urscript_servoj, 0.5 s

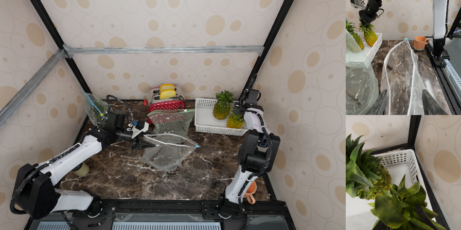R joints -16 108 88 -26 2 0, 495 -468 187, 65 -23 -72, -32 -95 2, 32. L joints -26 79 57 -19 59 36, 243 28 255, -3 -94 -33, -100 3 0, 49. Camera -121 -71 878, 64 1 -77, 1 -100 -1
servoj([-0.2840, 1.8797, 1.5431, -0.4466, 0.0378, -0.0042]) # right
rq_move(166) # right
servoj([-0.4456, 1.3728, 0.9886, -0.3308, 1.0339, 0.6319]) # left
rq_move(121) # left

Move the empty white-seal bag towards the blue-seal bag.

servoj([-0.2832, 1.8811, 1.5381, -0.4486, 0.0403, -0.0053]) # right
rq_move(81) # right
servoj([-0.4472, 1.3736, 0.9886, -0.3222, 1.0142, 0.6304]) # left
rq_move(168) # left
